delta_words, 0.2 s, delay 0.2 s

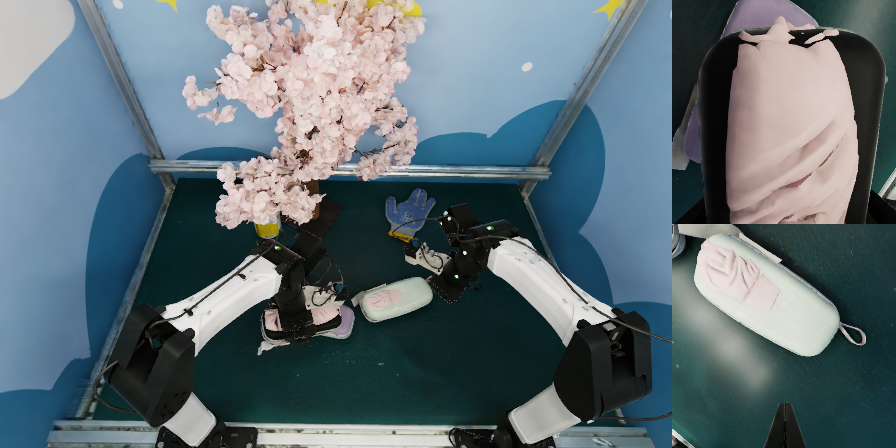R 249 756 410, -16 98 12, 61 0 80, 0. L -61 784 345, 12 99 0, 27 -4 -96, 83. Camera 885, 2 79 62, 100 -2 0

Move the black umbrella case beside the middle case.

R right 0 L right 52 up 9 near 22 tipaway 4 ccw 2 tipright 4 close 11
